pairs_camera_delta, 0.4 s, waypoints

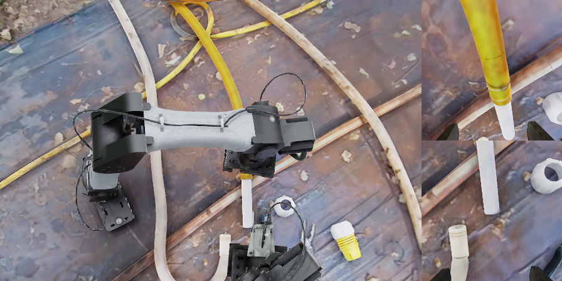R 89 230 867, -3 -15 99, 100 7 5, 68. L 79 59 924, -5 33 94, 99 14 0, 60. Camera 1003, 0 -29 -96

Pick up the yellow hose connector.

R: position x=+59 y=-22 z=-21 rotation rx=+2.3 ry=-1.6 rz=-8.4 grip=+1 | L: position x=+4 y=+4 z=-16 rotation rx=-6.3 ry=+6.7 rz=+9.0 grip=-1
